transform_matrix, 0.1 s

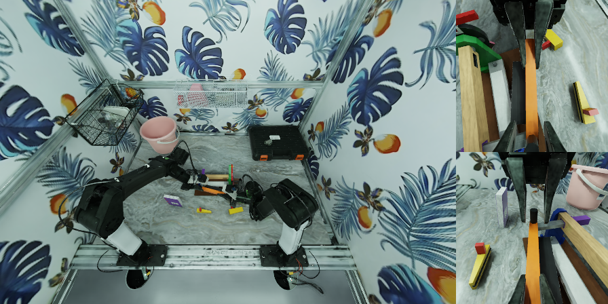R 262 -24 81, 26 95 -20, 96 -24 13, 14. L 284 68 112, -9 -66 -74, -96 26 -11, 30. Camera -56 -61 808, 63 0 -78, 0 -100 0
right matrix: -0.076 0.963 0.260 0.262 0.223 -0.238 0.945 -0.024 0.972 0.130 -0.197 0.081; gripper: 0.014
left matrix: -0.262 -0.961 -0.092 0.284 -0.706 0.256 -0.661 0.068 0.658 -0.109 -0.745 0.112; gripper: 0.030

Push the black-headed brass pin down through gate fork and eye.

right matrix: -0.077 0.963 0.260 0.262 0.223 -0.237 0.946 -0.023 0.972 0.131 -0.196 0.081; gripper: 0.000
left matrix: -0.271 -0.959 -0.089 0.282 -0.699 0.260 -0.667 0.058 0.662 -0.118 -0.740 0.103
